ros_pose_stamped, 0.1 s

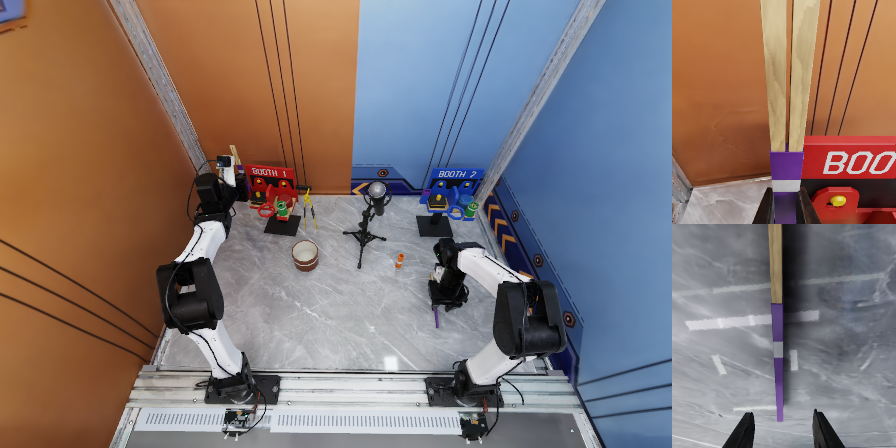R 225 -279 48, -20 1 -98, -9 -100 1, 38. L 566 363 283, 98 -13 -17, -14 -99 0, 14. Camera -122 41 892, 63 1 -78, 1 -100 -1
right_pose: {position: {x: 0.2246, y: -0.2795, z: 0.0478}, orientation: {x: -0.994, y: 0.047, z: 0.103, w: 0.001}}
right_gripper: {position: 0.0378}
left_pose: {position: {x: 0.5662, y: 0.3633, z: 0.2825}, orientation: {x: 0.762, y: -0.053, z: 0.644, w: 0.044}}
left_gripper: {position: 0.0142}

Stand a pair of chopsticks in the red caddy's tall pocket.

right_gripper: {position: 0.0380}
left_pose: {position: {x: 0.5665, y: 0.3644, z: 0.2647}, orientation: {x: 0.758, y: -0.053, z: 0.649, w: 0.042}}
left_gripper: {position: 0.0066}
